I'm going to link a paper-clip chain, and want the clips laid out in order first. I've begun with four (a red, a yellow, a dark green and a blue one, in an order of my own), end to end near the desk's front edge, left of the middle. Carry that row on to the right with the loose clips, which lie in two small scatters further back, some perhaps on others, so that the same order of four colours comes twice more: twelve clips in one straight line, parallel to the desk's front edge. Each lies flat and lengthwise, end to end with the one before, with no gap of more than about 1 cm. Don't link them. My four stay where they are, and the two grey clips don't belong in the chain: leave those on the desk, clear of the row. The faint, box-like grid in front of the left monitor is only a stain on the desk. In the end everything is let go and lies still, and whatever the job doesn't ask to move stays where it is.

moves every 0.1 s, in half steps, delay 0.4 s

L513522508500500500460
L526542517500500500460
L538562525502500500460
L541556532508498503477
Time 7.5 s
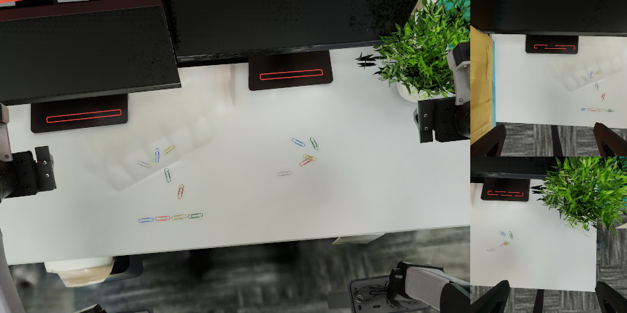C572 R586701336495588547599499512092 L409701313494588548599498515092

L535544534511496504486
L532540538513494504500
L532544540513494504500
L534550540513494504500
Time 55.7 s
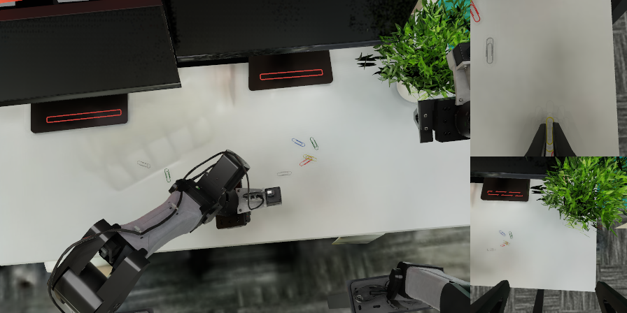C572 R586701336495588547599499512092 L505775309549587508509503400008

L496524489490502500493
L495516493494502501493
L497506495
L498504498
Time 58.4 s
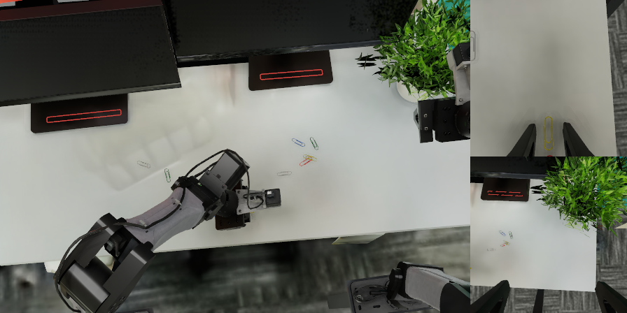C572 R586701336495588547599499512092 L505778307547588501507497400030

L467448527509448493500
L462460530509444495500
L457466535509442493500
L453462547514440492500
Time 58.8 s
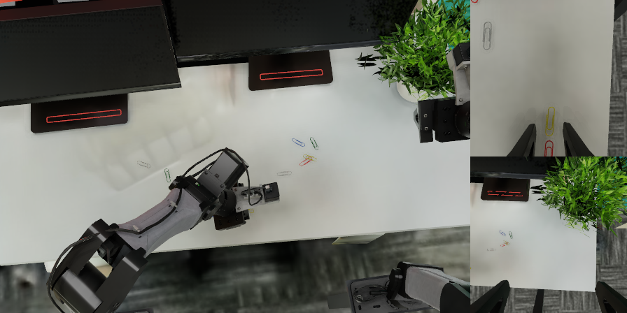C572 R586701336495588547599499512092 L503774308545589505519496402030

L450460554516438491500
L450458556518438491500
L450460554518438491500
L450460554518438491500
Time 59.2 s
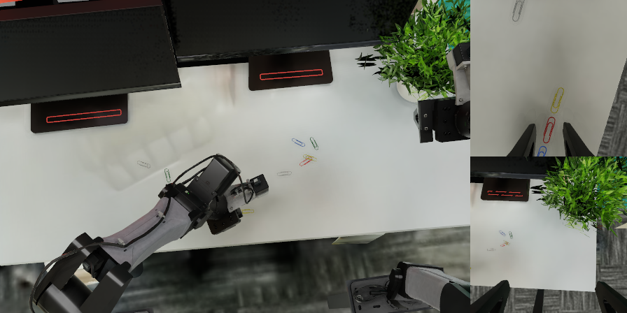C572 R586701336495588547599499512092 L496773309540591514542495410030

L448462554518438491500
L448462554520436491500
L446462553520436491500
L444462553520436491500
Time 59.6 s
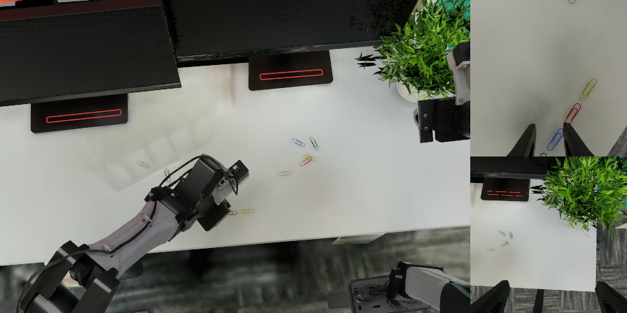C572 R586701336495588547599499512092 L488772313533591524566497425030

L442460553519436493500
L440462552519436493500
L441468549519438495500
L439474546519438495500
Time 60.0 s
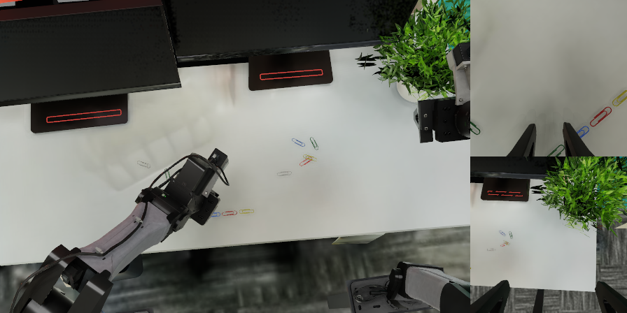C572 R586701336495588547599499512092 L479772317523592533584499446030

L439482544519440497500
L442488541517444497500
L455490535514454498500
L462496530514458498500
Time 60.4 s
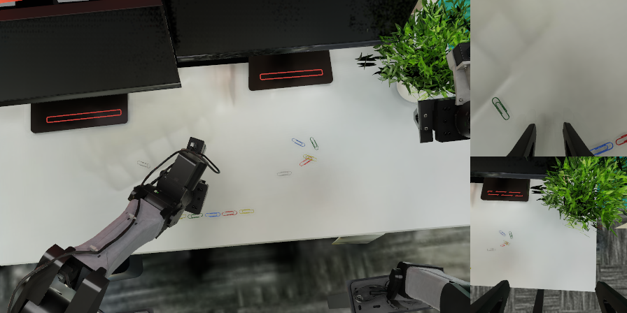C572 R586701336495588547599499512092 L471772322512591540596500472030

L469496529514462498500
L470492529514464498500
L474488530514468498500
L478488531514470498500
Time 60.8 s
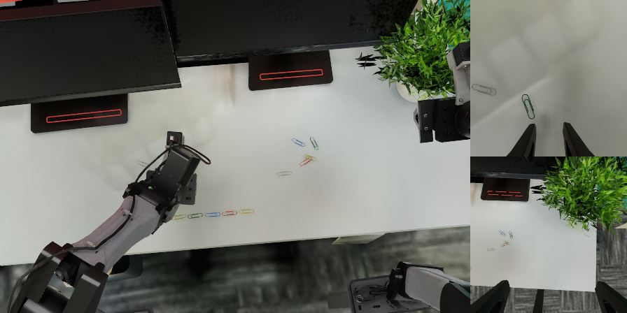C572 R586701336495588547599499512092 L464772325502590543600501495030

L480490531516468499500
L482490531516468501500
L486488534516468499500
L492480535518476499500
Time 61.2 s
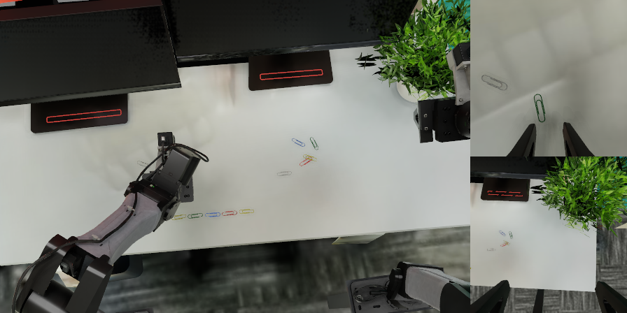C572 R586701336495588547599499512092 L461775325495590542600501509030

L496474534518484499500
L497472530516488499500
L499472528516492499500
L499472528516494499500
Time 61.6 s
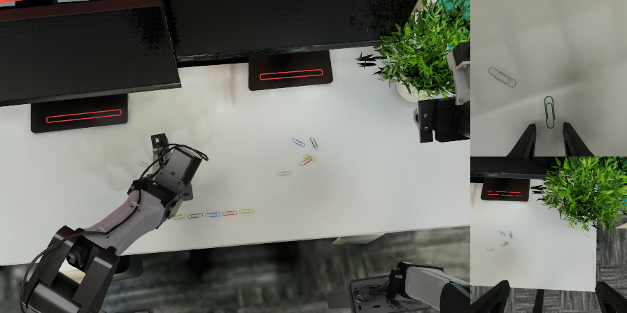C572 R586701336495588547599499512092 L459778326489591541598502521030

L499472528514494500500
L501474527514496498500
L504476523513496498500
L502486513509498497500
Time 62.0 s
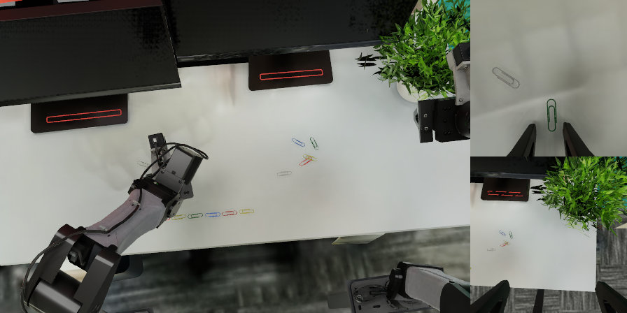C572 R586701336495588547599499512092 L458778326488590541597502525030

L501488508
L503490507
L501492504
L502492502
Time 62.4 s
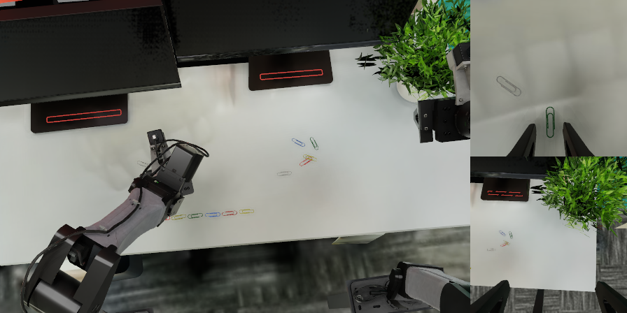C572 R586701336495588547599499512092 L458776329486588545596502527030

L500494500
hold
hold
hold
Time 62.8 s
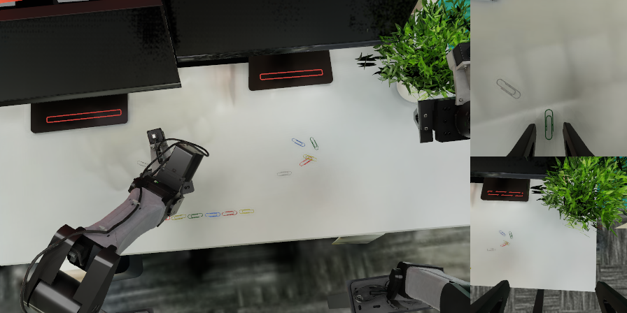C572 R586701336495588547599499512092 L458775329486588546596501527030

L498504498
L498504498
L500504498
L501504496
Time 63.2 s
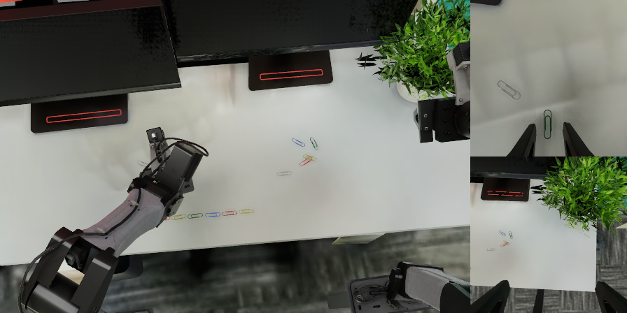C572 R586701336495588547599499512092 L458774330487587547596500527030

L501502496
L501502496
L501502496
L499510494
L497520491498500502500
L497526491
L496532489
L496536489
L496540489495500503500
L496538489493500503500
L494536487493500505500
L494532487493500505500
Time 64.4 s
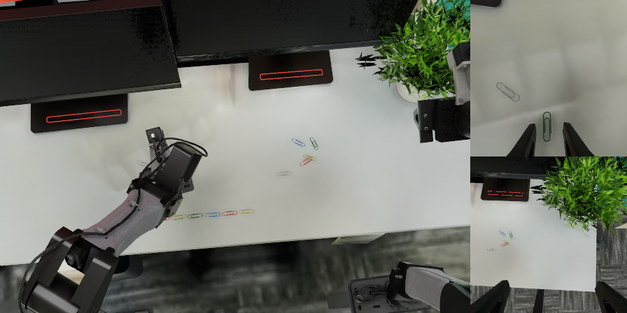C572 R586701336495588547599499512092 L459775330488586549596498527030

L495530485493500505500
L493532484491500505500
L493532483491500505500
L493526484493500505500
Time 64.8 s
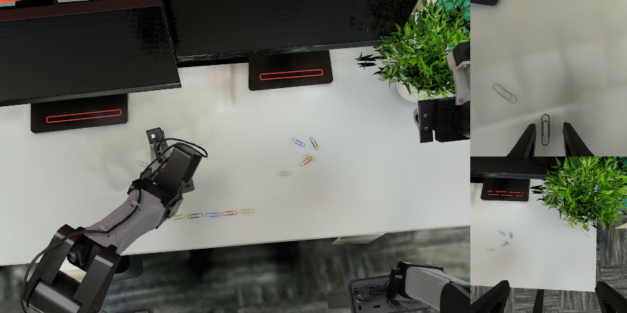C572 R586701336495588547599499512092 L459776331488586549596498527030

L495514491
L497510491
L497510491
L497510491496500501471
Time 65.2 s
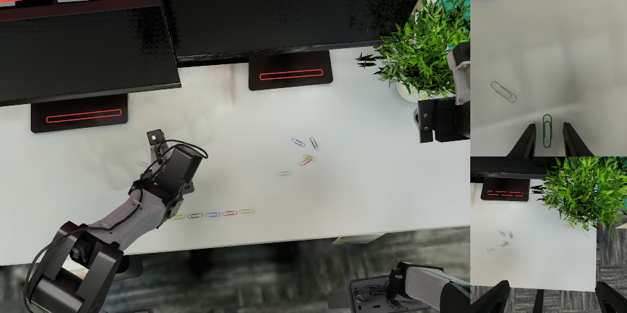C572 R586701336495588547599499512092 L458778330487587548596499527030

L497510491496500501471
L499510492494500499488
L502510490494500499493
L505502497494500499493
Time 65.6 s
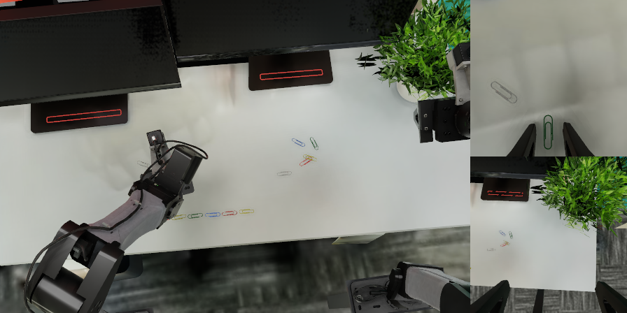C572 R586701336495588547599499512092 L458778330486586549596500528021

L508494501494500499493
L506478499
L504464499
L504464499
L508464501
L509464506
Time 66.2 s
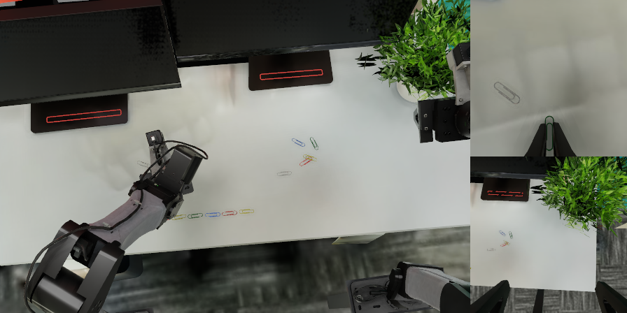C572 R586701336495588547599499512092 L458778330485586549596500528008

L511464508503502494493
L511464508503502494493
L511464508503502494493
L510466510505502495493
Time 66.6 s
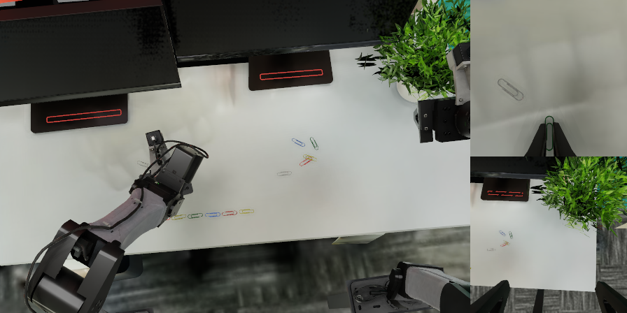C572 R586701336495588547599499512092 L457778329484587546596503529008

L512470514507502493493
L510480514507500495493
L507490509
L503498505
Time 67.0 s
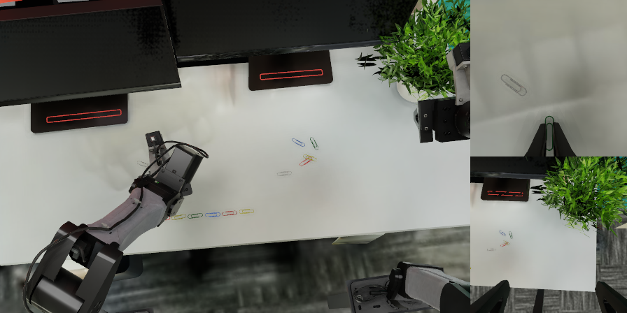C572 R586701336495588547599499512092 L457777328484588544596504528008

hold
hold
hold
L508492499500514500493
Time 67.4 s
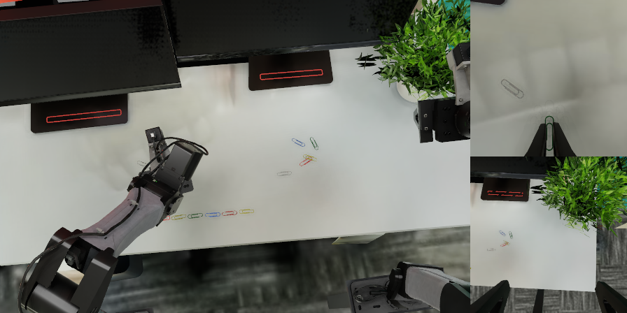C572 R586701336495588547599499512092 L458774329486588546596501528008

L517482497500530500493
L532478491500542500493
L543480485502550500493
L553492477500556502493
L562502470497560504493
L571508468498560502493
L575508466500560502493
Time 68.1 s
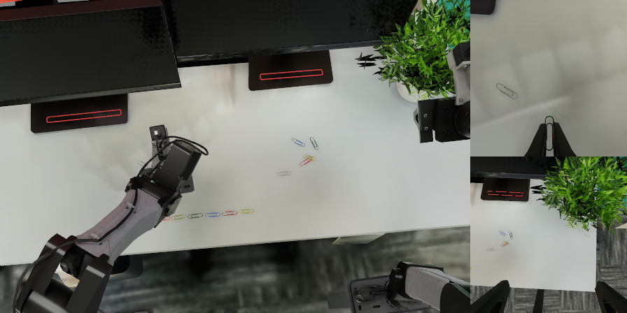C572 R586701336495588547599499512092 L461770330492587548598499518008

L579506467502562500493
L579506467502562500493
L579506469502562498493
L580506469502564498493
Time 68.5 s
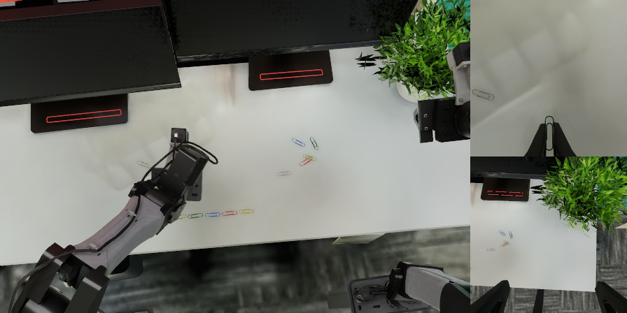C572 R586701336495588547599499512092 L469769326504588547600500492008

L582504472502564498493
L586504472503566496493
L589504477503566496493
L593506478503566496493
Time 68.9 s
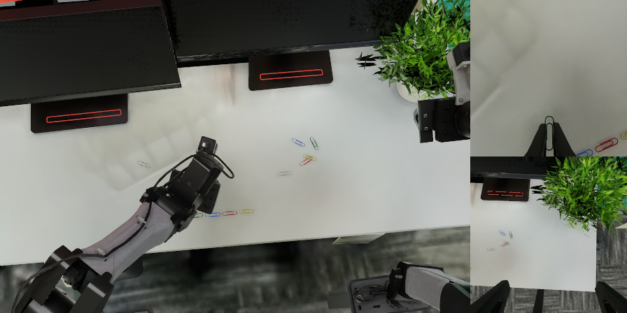C572 R586701336495588547599499512092 L480769322516588544594501466008

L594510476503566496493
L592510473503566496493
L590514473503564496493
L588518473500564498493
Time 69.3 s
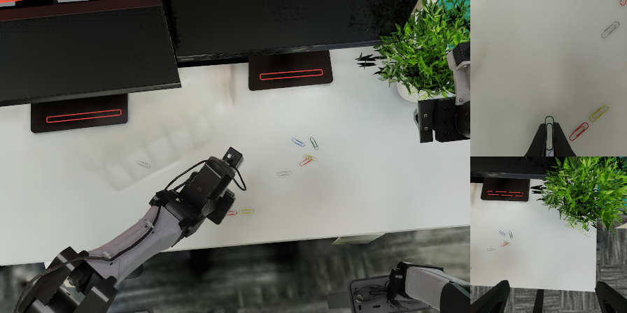C572 R586701336495588547599499512092 L490768317528588538580500440008

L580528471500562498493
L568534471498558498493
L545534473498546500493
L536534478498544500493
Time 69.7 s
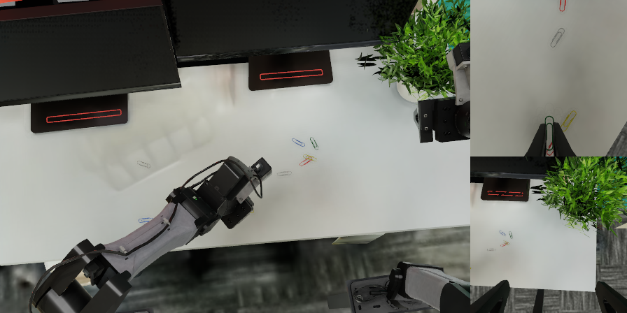C572 R586701336495588547599499512092 L502768314538588529560500420008

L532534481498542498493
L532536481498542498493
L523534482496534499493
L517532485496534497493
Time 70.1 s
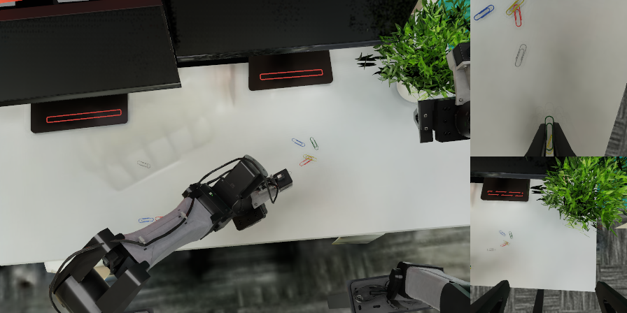C572 R586701336495588547599499512092 L510771312544588520541500409008

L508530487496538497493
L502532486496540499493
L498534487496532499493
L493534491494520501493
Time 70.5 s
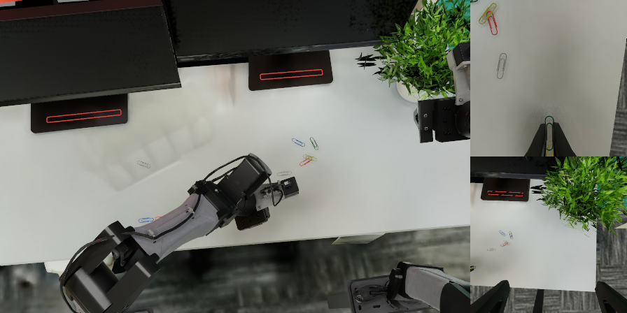C572 R586701336495588547599499512092 L513773310546588513527501404008

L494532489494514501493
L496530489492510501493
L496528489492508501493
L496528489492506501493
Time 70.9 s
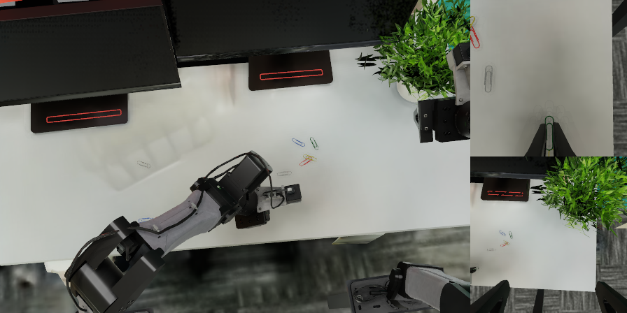C572 R586701336495588547599499512092 L515775310548587508513502401008

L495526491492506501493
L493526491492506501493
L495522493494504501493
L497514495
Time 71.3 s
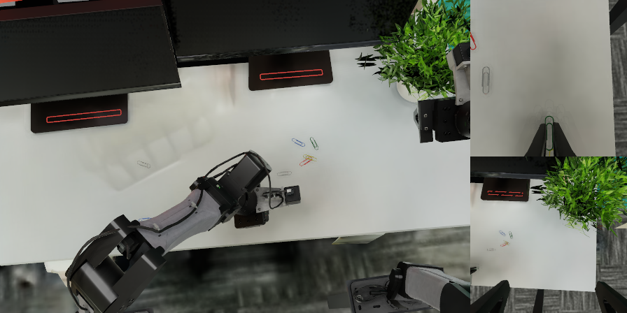C572 R586701336495588547599499512092 L514775309549587507510502401008

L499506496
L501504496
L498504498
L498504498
